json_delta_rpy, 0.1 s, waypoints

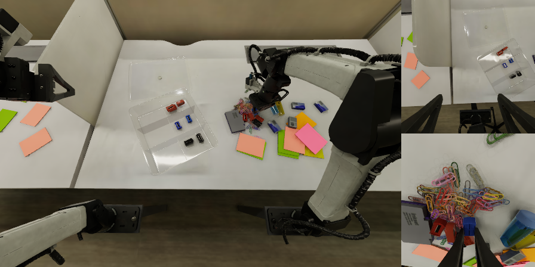R 404 -225 26, -1 1 -100, 41 -91 -1, 18. L 275 348 296, 46 -2 -89, -3 -100 1, 94. Camera 57 5 554, 41 1 -91, 1 -100 -1

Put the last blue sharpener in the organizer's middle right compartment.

{"right": {"position": {"x": 1.3, "y": 0.8, "z": 70.3}, "rotation": {"roll": 2.3, "pitch": -9.2, "yaw": -0.2}, "grip": 0.05}, "left": {"position": {"x": -0.1, "y": -0.1, "z": 0.2}, "rotation": {"roll": 0.0, "pitch": 0.0, "yaw": -0.1}}}
